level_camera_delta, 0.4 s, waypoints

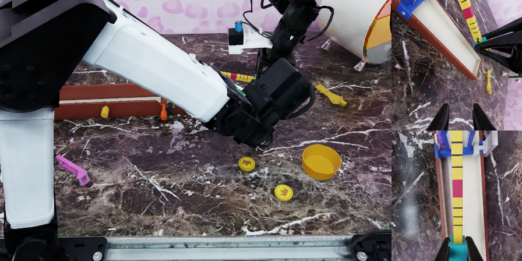R 139 460 611, -37 93 -2, 6 4 100, 16. L 121 445 484, 24 56 79, 58 -74 35, 28. Camera 540, -2 72 70, 100 2 0

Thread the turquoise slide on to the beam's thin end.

R492485501505497518494 L500500500500500500499
